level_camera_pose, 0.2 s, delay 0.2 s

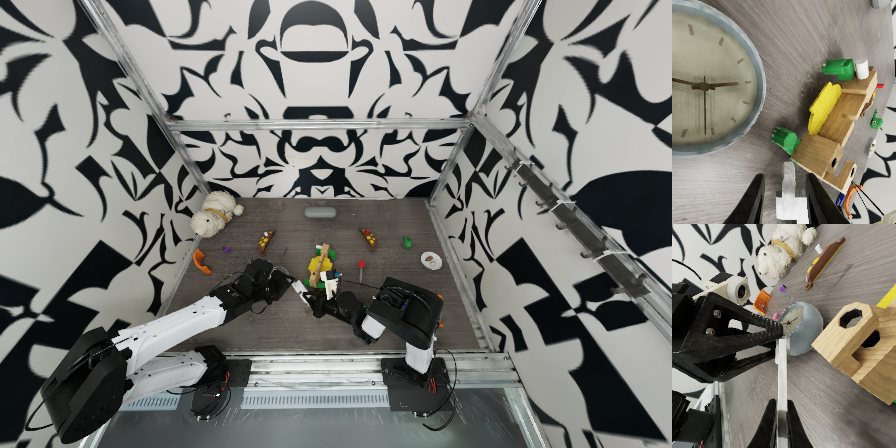R -96 728 269, -87 22 44, 44 73 52, 5. L -162 719 311, 46 72 52, 61 -68 41, 29. Camera 801, 0 78 63, 100 -1 0
R476682317413522544544573552005 L459680328546572552561432541029

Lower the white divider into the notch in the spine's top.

R476682317413522544544573552000 L457676325545573552561432542029
